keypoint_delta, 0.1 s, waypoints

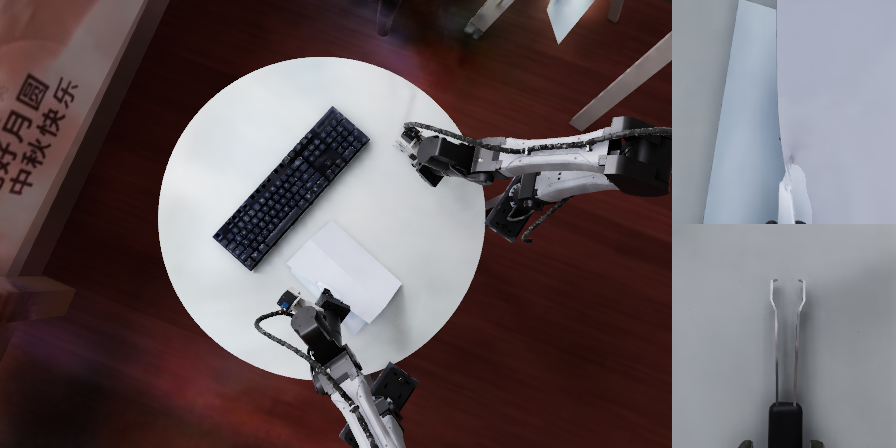R 205 1017 270, -37 89 28, 61 0 79, 25. L -24 995 -57, -5 80 59, 50 -50 71, 8. Camera 1031, 0 99 11, 100 0 0

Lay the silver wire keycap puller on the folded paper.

R501501500517501520487501480 L502501500493503494501495505
